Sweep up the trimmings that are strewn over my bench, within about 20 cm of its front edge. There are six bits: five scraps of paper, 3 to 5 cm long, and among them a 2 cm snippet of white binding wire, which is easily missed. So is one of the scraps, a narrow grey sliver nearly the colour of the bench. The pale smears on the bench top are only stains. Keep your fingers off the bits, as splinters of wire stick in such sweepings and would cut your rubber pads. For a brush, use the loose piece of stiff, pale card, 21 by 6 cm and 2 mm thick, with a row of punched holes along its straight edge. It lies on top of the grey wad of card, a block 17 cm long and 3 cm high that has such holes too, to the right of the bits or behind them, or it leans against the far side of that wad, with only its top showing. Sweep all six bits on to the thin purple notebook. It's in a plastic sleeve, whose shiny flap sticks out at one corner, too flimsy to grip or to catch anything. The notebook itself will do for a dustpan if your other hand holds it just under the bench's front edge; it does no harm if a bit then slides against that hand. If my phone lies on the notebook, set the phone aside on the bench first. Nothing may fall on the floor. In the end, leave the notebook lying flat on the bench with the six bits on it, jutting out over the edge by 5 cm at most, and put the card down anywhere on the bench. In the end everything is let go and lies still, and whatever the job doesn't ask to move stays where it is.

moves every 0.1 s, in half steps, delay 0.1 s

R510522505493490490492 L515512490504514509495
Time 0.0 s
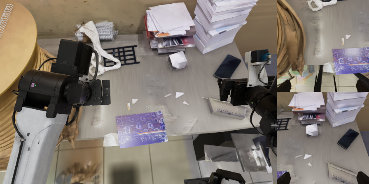C560 R569623330494553584600501507095 L459625321496589545600503504095

R518544510486478478492 L532524479506528517495
R525562512479468471488 L542534470510538527493
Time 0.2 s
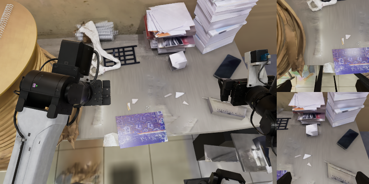C560 R570623330494554584600498508090 L460627320496589545600504501092

R523576514475462469492 L541526471517542530495
R518578510474456467488 L536522479522542531493
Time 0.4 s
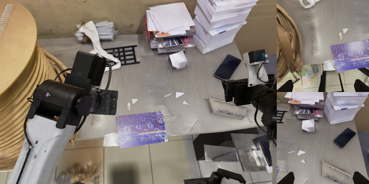C560 R574628332494559581599492513082 L465631317496589546599510489088

R514572507475454466492 L532524484522540531495
R513568506477452465488 L533526485524540530493
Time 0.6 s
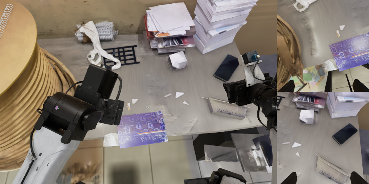C560 R576635334493566575596485523075 L469634314496587550596517478084

R515568505475454466491 L535526487524540530495
R518566505478454466487 L536526489527540530493
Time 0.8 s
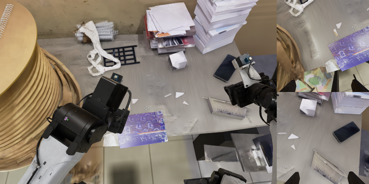C560 R578640335491571570592479534067 L472638311497585553591524467079

R522564505478456466492 L538526489529540529495
R526564507477458465488 L539530491530540528492
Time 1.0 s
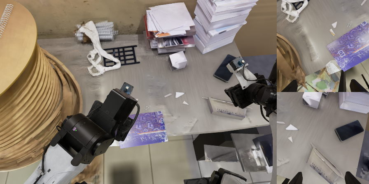C560 R580646336490576564586474544060 L476641309498582557584532457075

R529564508476458463492 L539530491532538527495
R530562506476458463488 L541532493534538526492
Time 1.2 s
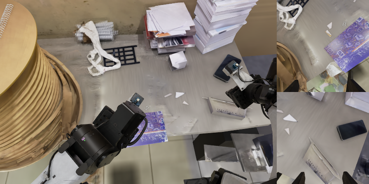C560 R582652337490581558579471554052 L480645307500579561576540449071

R532558508478458462492 L543532493535536525494
R532558508478458462488 L545534492537536524491
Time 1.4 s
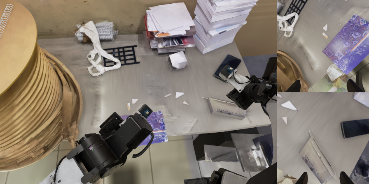C560 R584658337491585552570469564045 L483650305502575566566548443066

R530562509478458462492 L548536493539534523494
R528566510478460462489 L551538493542532520491
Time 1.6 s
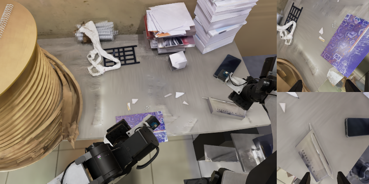C560 R587663338495589545561467572038 L487655302505571570555556439061

R523570509478460462493 L552538495543530518494
R515552505484470472500 L537518502534518511500
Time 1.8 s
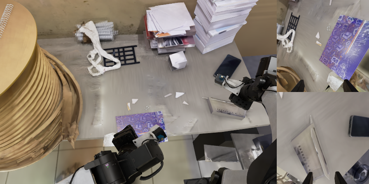C560 R589668339499591540551466579031 L491661300509566574545564438056

R513558498484472475493 L539518505535516510493
R512566497481470474493 L543526503538516511493
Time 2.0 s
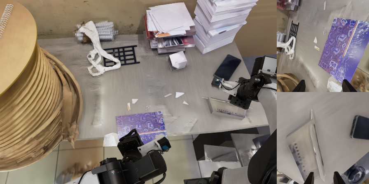C560 R590672340503593538542465584028 L494664299511562578537570439053

R508562495480474477500 L535530499534514511495
R503546493484482487500 L537536498535512513491
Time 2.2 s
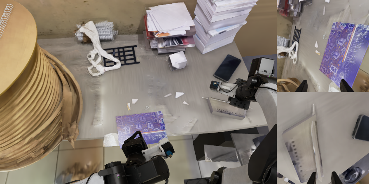C560 R592676340506594535535465587023 L497668298514557581530576442048

R502522492490490492500 L542532502540510510492
R499510491493494497500 L540532500537508509500
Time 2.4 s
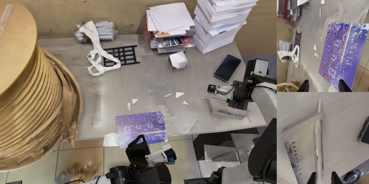C560 R592679341509594533530466589023 L500673298515552584524581446042

R495512489493496500500 L536538500537506509495
R494512487491496501500 L541534504541502504495
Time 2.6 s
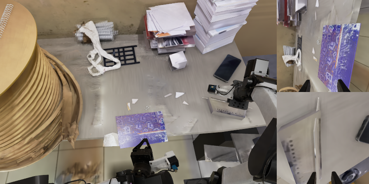C560 R593679341510594533528465589023 L503679297515547587516586451039

R493512486492498503500 L537534502541500504500
R491512487492498503500 L533538503541496504500
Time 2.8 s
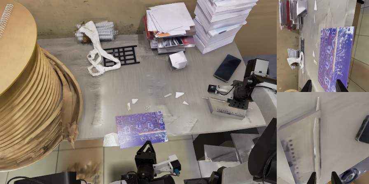C560 R593679341510594533528465590023 L505685296515541590509590457036

R492512488492498503500 L530526506540492500500
R493510490492498503500 L526522507537490498500
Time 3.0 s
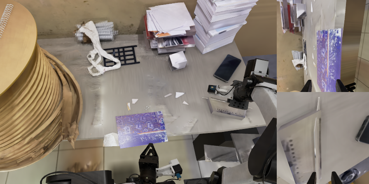C560 R593679341510594533527466590023 L507690296514535593504593464036

R496508491 L520506506530490495500
R499502496 L522496505527490490500
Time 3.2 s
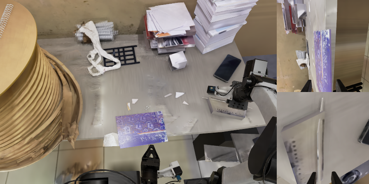C560 R592680340509595531527468591023 L508695296512529595500596471036

L518496505525490491500
L510504505522490497500
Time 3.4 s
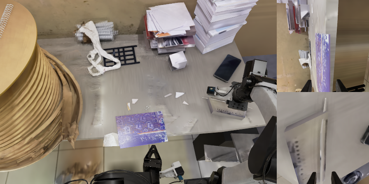C560 R592681340509595530527469591023 L510696297512524596502597476036

R501496502 L505506504519490500500
R501496504 L504500502516492499500
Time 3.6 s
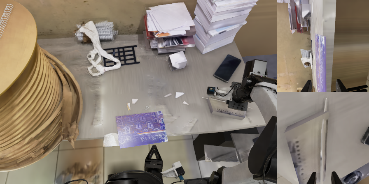C560 R592681339509595529527469591023 L510698297510520597501598480036

R501496504 L504500502516492499500
R501496504 L500504500514492503500
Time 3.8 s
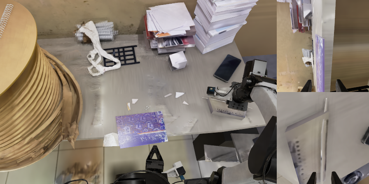C560 R592681339509595529527469591023 L511699297509517598501598482036

R501496504 L500508500514492503500
R501496504 L500502500511492502500
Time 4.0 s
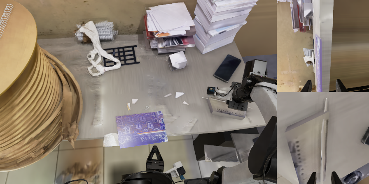C560 R592681339509595529527469591023 L512700297508515599501599485036

R502496503 L496500501510494501500
R501496504 L494496499508496502500
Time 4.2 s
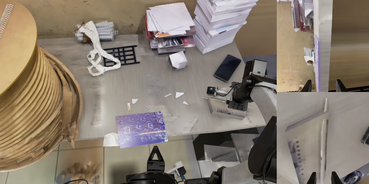C560 R592681339509595529527469591023 L512700297507514599501599486036

R501496504 L493498500507496503500
R501496504 L492496498505496504500
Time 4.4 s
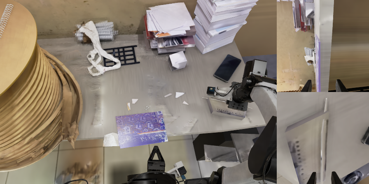C560 R592681339509595529527469591023 L512700297507513599502599487036

L492496498505496504500
L493498500505496504500
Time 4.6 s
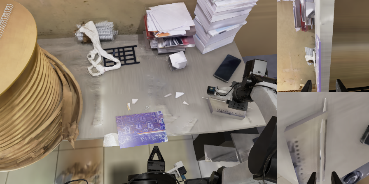C560 R592680340509595530527469591023 L512700297506512599502599488036

L494500499
hold
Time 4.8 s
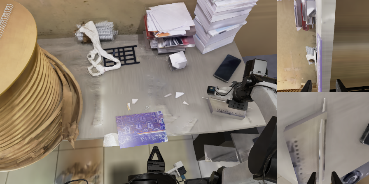C560 R592680340509595530527469591023 L512700297505511599501599489036

hold
hold
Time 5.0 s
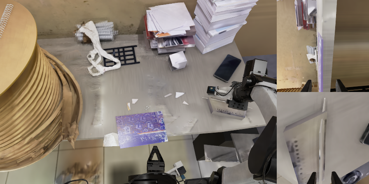C560 R592680340509595530527469591023 L511700297505510599501599490036

hold
hold
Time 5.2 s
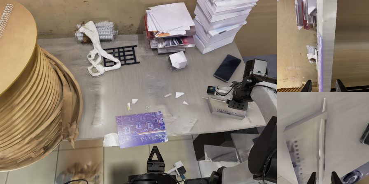C560 R592680340509595530527469591023 L511699297504510599501600490036

hold
R506520501503502501500 L499500517499496503500
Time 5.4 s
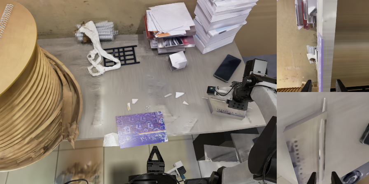C560 R592680340509595530527469591023 L511700297504510599502599490036

R511538502 L497498535498488504500
R511554502 L496496548497484502500
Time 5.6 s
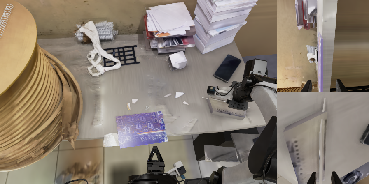C560 R592681340509595530527468591023 L511700298504510599501600490036

R508562505 L495494558497480499500
R507550507 L498488544496488498500
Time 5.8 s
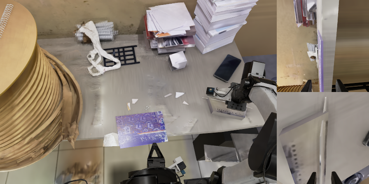C560 R592685341509595530527469591023 L510700302498510600500600490036

R507538507 L502482529
R507524503 L505480516
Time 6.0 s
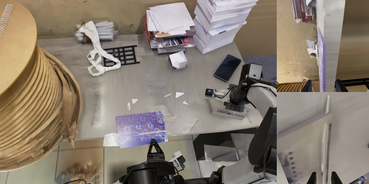C560 R593688342509595529527469591023 L509700305493510599499599490036

R503518498 L509476511499502491500
R503514493 L507474510500502488487
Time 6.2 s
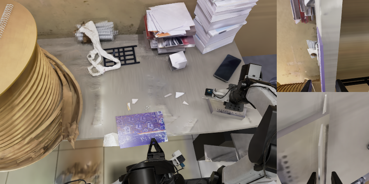C560 R593689343509595531527468591023 L509700305493510599496599489036

R501514490 L507472510500500488487
R500514488498502501477 L507472510500500488469
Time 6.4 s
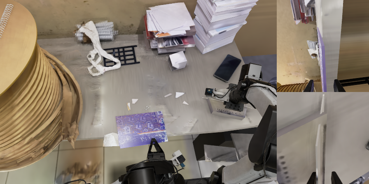C560 R593689343509595531527467591023 L510699305494510599496599489027

R500514486498502501477 L508472509500500486476
R500510488498502501492 L505474508500500488491
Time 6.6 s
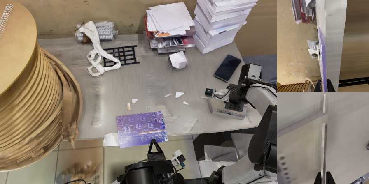C560 R593689343509595531527467591005 L510698305493510599497599490006

R501510490 L505480508497502492500
R501508490 L503472493496502493500
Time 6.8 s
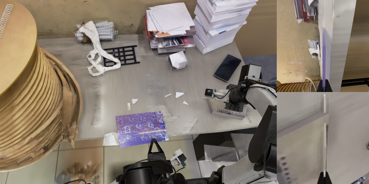C560 R593689343509594531527467591001 L510697306493509599499600491003

R501508490 L501462480496502493500
R498496487 L497464462497504492498
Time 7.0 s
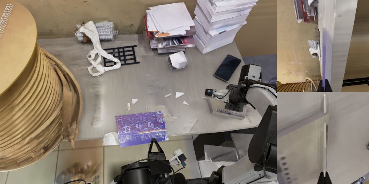C560 R593689343509594531527467591001 L510696305493510599498599490003

R499482484 L492472448499504491498
R496454476 L480484444502502496498
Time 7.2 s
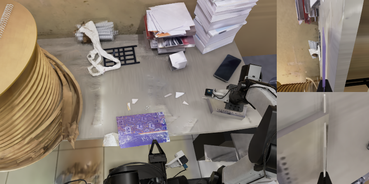C560 R593689343509594531527467591001 L511693302496512599500599488003

R495424474 L465484446503500498498
R495408477 L456480455506498498498
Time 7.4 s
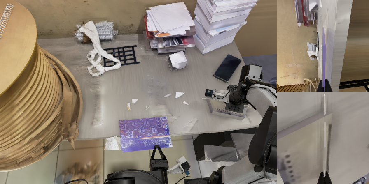C560 R593688341509595530527469591001 L513694298498514599501599486003

R490412485502506499499 L451480439507498503498
R484428487500510500499 L446480425508498505498
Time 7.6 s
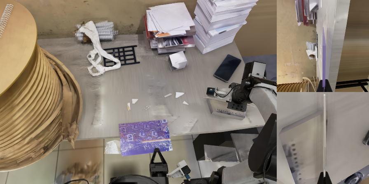C560 R593682340509595531527468591001 L512694294499514599503599486003

R487454487498510501499 L452474441507498503498
R477470498498522501499 L452472431506496501498
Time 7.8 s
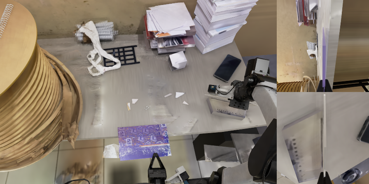C560 R592678340509595531529468590002 L511695289500513599502599487003

R470478510500536500499 L454472422504494502498
R475478516502534499499 L458472444504490502498
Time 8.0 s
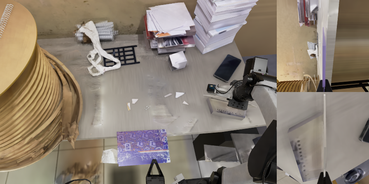C560 R590677339509595529532470590002 L509695283503512599502599488003

R476482522502544499499 L458478461504486502498
R476490522500552500499 L461488470502484503498
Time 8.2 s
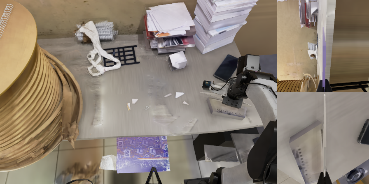C560 R586676341510595529538470587002 L508694277505512599504599488003

R470496527498560501499 L465510482503486508498
R461496528499562503499 L472526490503490508498
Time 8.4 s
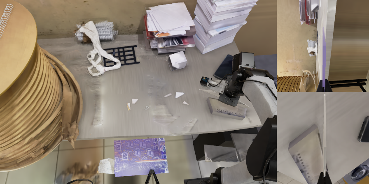C560 R583676343512596527548471583002 L506695275503512599505599488003

R465494527499564503499 L477546501503490508498
R467492526500566500499 L481562508502490506498
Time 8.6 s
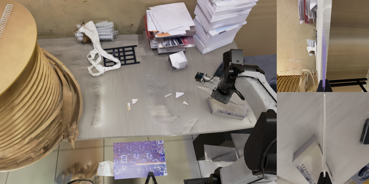C560 R579677345513596524558473577002 L505698273502511599504599489003

R467492526500566500499 L485558514501492502498
R466492525500566500499 L487546520500492500498
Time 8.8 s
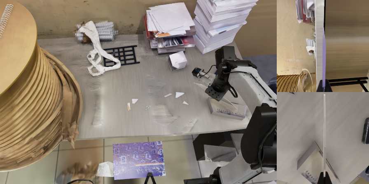C560 R575678348515596521568474569002 L505704273501511599502599489003

R466494522500566500499 L488522541500494500498
R465494520497566499499 L493506562
